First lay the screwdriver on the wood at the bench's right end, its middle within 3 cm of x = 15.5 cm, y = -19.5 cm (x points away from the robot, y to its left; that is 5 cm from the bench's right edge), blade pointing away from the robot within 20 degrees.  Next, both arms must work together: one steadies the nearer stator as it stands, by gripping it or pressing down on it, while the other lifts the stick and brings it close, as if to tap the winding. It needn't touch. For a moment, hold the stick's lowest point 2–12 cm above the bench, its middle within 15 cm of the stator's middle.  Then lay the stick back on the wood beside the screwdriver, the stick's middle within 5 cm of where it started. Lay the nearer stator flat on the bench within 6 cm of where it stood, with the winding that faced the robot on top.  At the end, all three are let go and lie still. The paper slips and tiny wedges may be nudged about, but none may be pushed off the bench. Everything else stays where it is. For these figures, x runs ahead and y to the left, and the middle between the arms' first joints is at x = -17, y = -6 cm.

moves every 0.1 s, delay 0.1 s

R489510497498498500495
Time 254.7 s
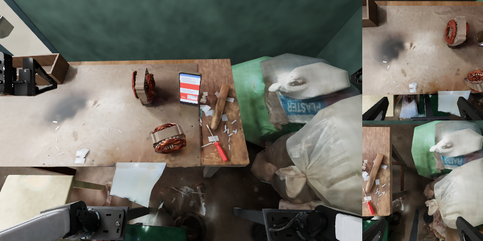C564 R597564305505587550600495498095 L419565309502589545600499498095

R478520495495497499495
R459536490492494499489
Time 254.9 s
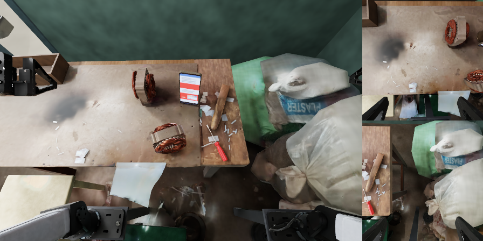C564 R594567305504588547600495501090 L419565309502589545600499498095

R449544487490494498491
R446549485489494498486
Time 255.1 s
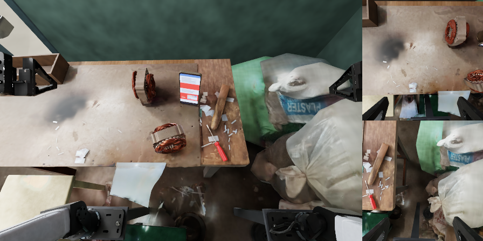C564 R584574302501591541599495509082 L419565309502589545600499498095

R447550486490496497491
R449550488490498497487
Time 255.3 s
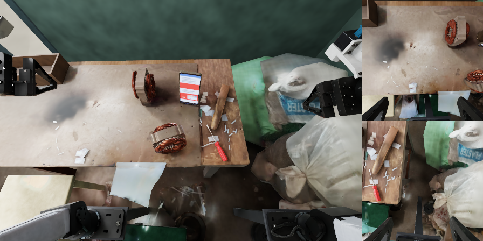C564 R574583299500594534598494517073 L419565309502589545600499498095

R448550489490498497491
R447551491490498498487
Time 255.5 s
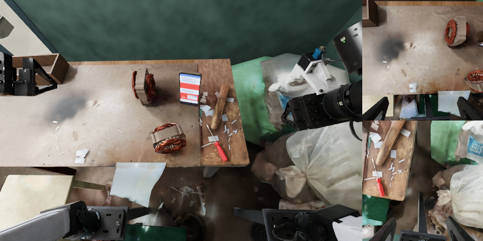C564 R565591296500596528597493523065 L419565309502589545600499498095

R446554491489498498491
R445555490489498498487
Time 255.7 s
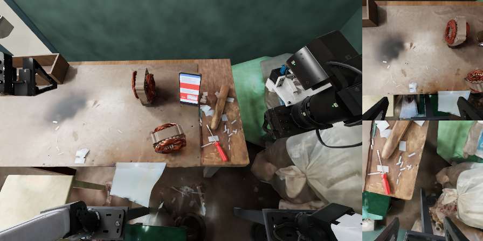C564 R556600293501598521596494528056 L419565309502589545600499498095

R445554490489497498491
R452551491490497498491
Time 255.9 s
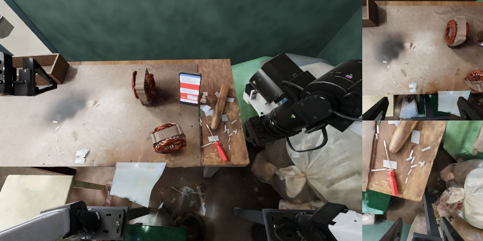C564 R547609292502599515594493532048 L419565309502589545600499498095

R459548491491498499495
R470542492492499500495
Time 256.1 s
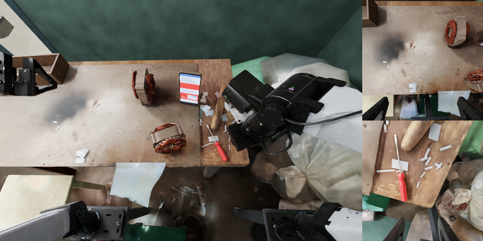C564 R538619290504599510593493536043 L419565309502589545600499498095

R477538493493499501500
R484530494494499501500
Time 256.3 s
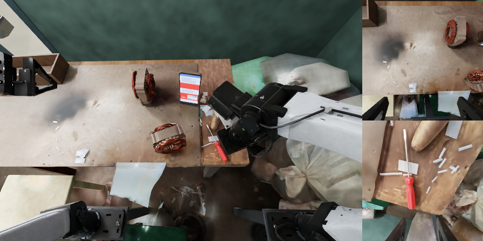C564 R536623290504600507593494537041 L419565309502589545600499498095

R488525493494498500500
R492518493495499500500
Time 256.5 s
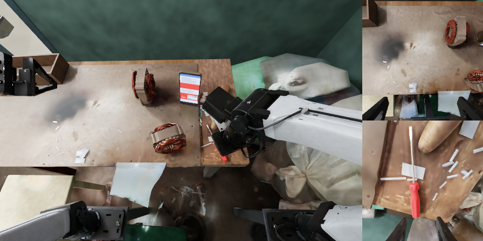C564 R534627290503600506592495538041 L419565309502589545600499498095

R495514493495499499500
R498509493496499499500
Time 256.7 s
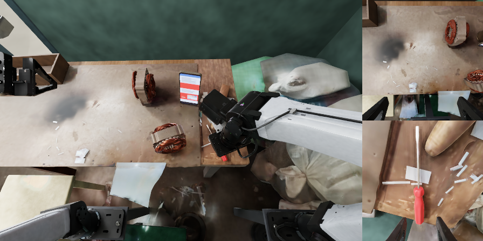C564 R532629290503600505592495539041 L419565309502589545600499498095

R500506492496500499500
R501504492496500499500
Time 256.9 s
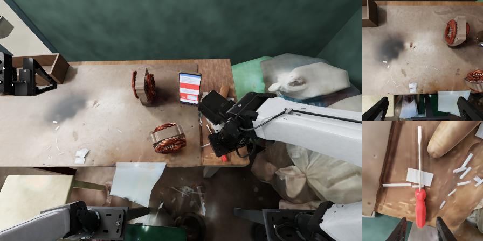C564 R532630290502600505592496539041 L419565309502589545600499498095

R502504491496500498500
R503504491496500498500
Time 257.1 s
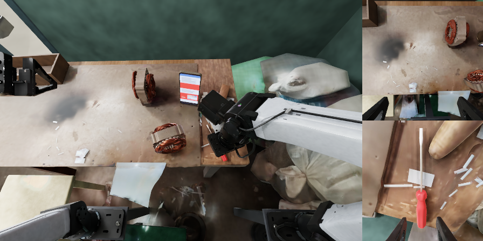C564 R531630290502600505592496539041 L419565309502589545600499498095

R503504491496500498500
R503504491496500498500
R503504491496500498500
R503504491496500498500
R504504492496500498500
R504503493497500498500
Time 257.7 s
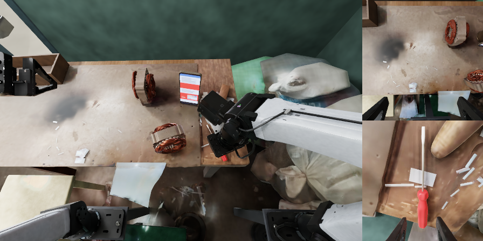C564 R531630290502600504592497539041 L419565309502589545600499498095

R504502495498500498500
R503501496
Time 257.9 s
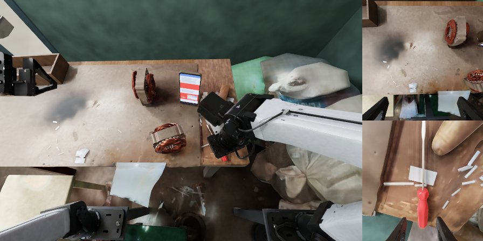C564 R532631289502600503592496539041 L419565309502589545600499498095

R503500497
R503500497
R503500497
R503500497
R503500497
R503500497
R503500498
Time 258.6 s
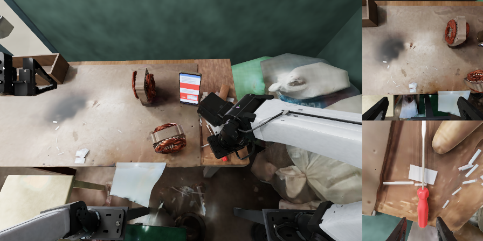C564 R532631289503600503592496539041 L419565309502589545600499498095

R502500499
hold
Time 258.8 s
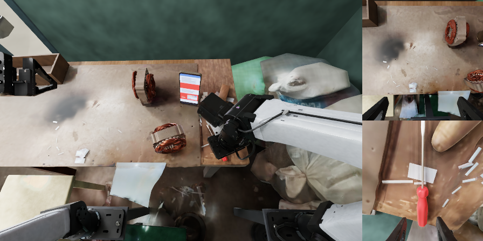C564 R532631288503600502592496539041 L419565309502589545600499498095

hold
hold
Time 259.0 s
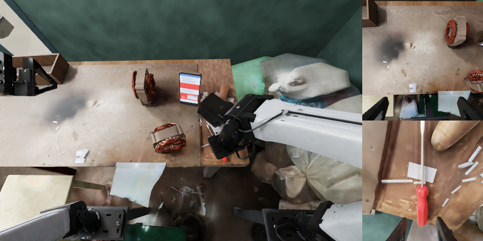C564 R532631288503600502592496539041 L419565309502589545600499498095

R500509497 L506504497502499500500
R500518495 L511508494503499500500
R500522496 L520512489506498501500
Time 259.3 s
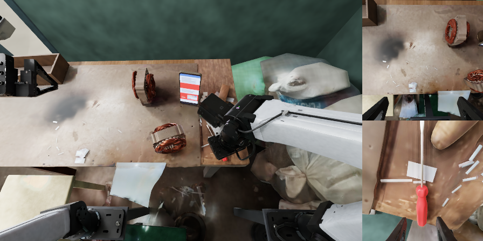C564 R533633287505600501592495539041 L420568308502590544600498498095

R497519502 L524510488510496501500
R494511507502500503495 L527511488513494501495
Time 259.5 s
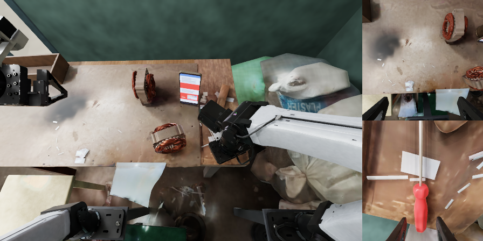C564 R534637285506600500592494540041 L426571305503589545600498496095

R493506509503500503495 L526512489514492501495
R495503507503500503500 L517507496512491501500
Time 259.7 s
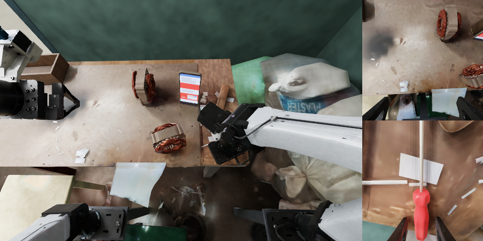C564 R533637286505600500592495540037 L432575301503587549600499495090

R496503507502500502489 L516507498513490501500
R496503506502500502489 L518509498514489501500
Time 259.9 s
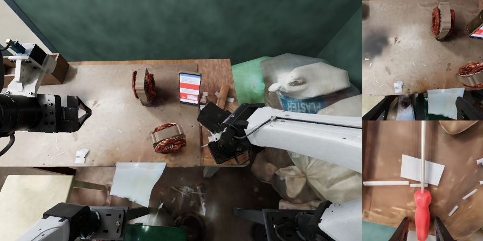C564 R533637286505600500592496540031 L436577299502585552600500496090

R497503506502500502494 L516509497512490501500
R499503505502500501473 L515507496513488500495
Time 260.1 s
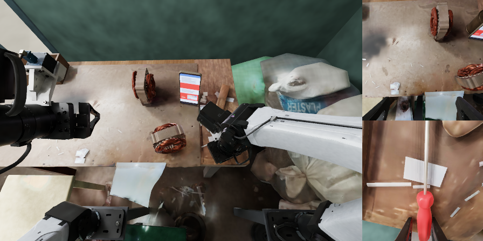C564 R533637286504600500592496540026 L442581296502584555600502494090

R498503505502500501474 L515507497514486499495
R500503505502500500484 L514507497512488499500
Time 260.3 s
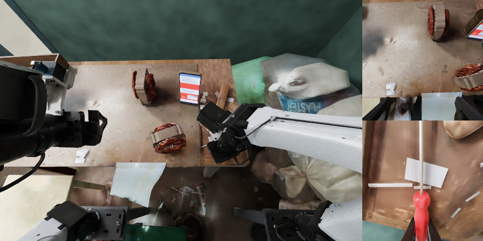C564 R532638286503600500592497539016 L445583294500581559600503497086

R500491505502501500484 L514508496513487499500
R500479505502503500484 L515508497515485499500
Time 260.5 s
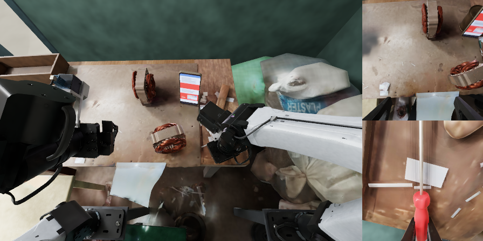C564 R532638286503600500592497539016 L449586292498579561600503498086

R500476505502503500490 L514507496513488499500
R503469515503508501490 L514507496514487498495
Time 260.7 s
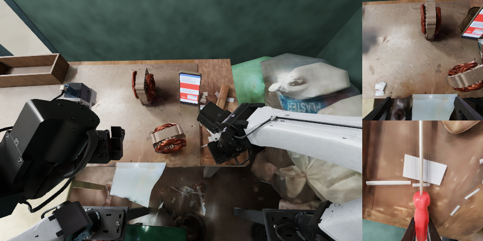C564 R533636285505600498592496538016 L455589289499576564600504497086

R508466524504512502490 L515507496515485498495
R509469524504512502490 L514507496514488499500
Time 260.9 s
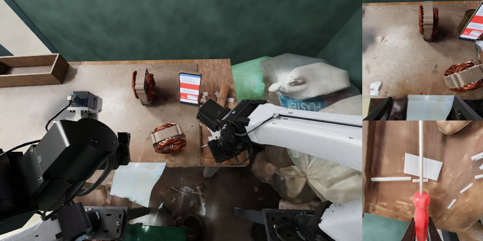C564 R533633287505600498594496535016 L458590288497573568600503501081

R516477531504516501490 L515511495514488499500
R520485534503518501490 L514512495515487499500
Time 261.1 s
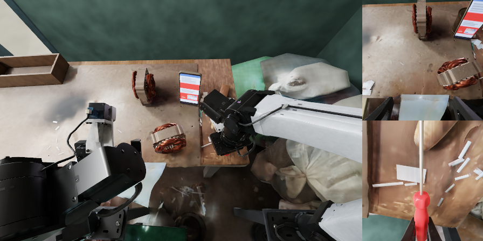C564 R535630291504600499596496528016 L462594286494571570600505504081

R517489532503516501490 L512507495514489498500
R517498533503516500490 L513510496514489498494
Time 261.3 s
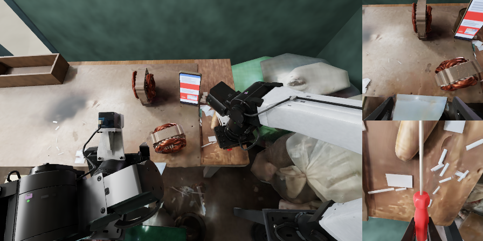C564 R538628296504600499598497518016 L467597284493568573600506505081

R516506531502516500490 L514512496515489498494
R513506527502513500490 L511509497514491499500
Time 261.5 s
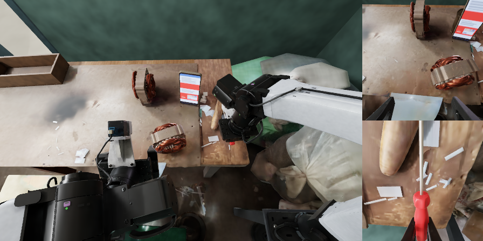C564 R540630299504600498599496511016 L470600283490565576599504510076

R508512523503510501490 L513514497514493500500
R500516518505506502490 L513516499516493498500
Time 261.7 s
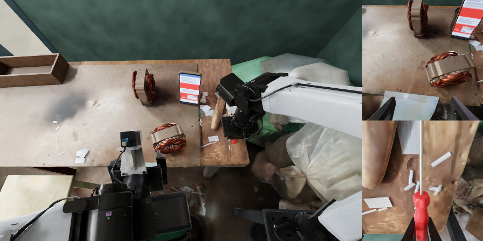C564 R543632301505600496600495504016 L474604281488562578599504512076

R497514515505503502490 L510513501514494499500
R498514511504502501490 L510515503514495499493
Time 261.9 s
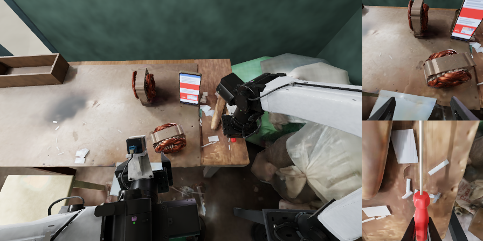C564 R542635302505600497600495503016 L476609280485558580599505515076

R499510510504502501490 L508512506513495498493
R500507509504502501490 L507510506512497499500
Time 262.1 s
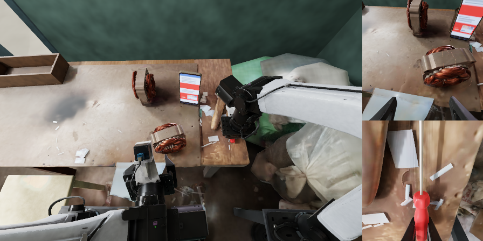C564 R542637303504600497600496503016 L478611280483555582598503518069

R500504508503501501490 L505510506511498500500
R500503508503501501490 L504507506511499500500
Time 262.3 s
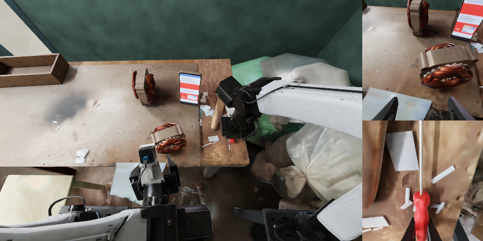C564 R542637303504600498600496502016 L479615281482553583598502520069

R500503508503501501490 L503507506510499501500
R500503508503501501490 L502504505509499502500
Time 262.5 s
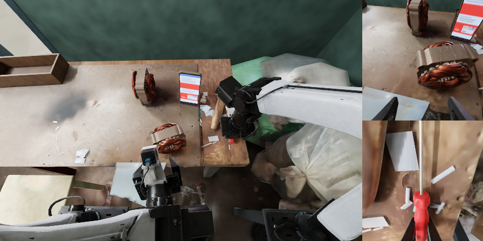C564 R542637303504600498600496502016 L480617281482550584598501521069

R500503508503501500490 L501501505508500502500
R500503507503501500490 L501500504508500503500
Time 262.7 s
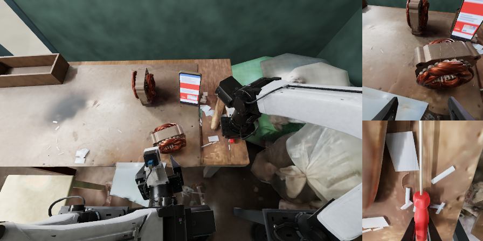C564 R542637303504600498600496502016 L481619281481549585598500522069

R501503507 L501500504508501503500
R501503507 L501500504507501503500
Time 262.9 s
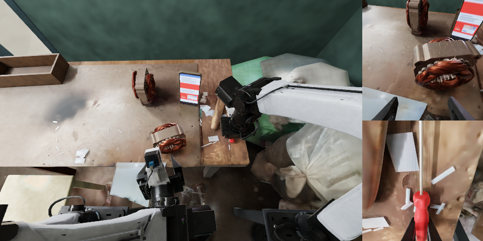C564 R542637303504600498600496502016 L481620282480548585597500523069

R501503506 L501499504507501503500
R501503506 L500498504507501503500
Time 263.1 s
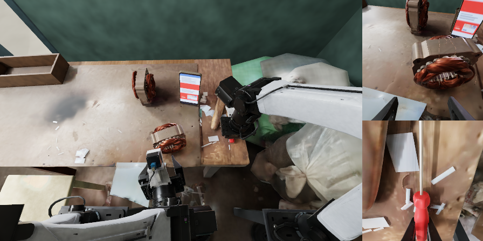C564 R542637303504600498600496502016 L482621282481548586597499523069

R501503506 L499497504507501504500
R501503506 L499495504506501504500
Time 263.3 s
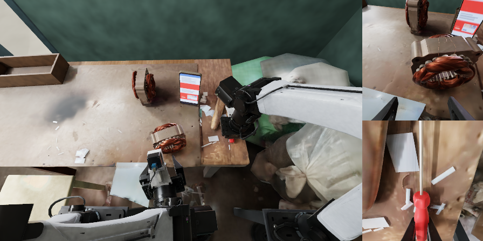C564 R542637303504600498600496502016 L482622282480547586597499523069

R501503506 L498493503506501504500
R501503506 L498493503505501504500
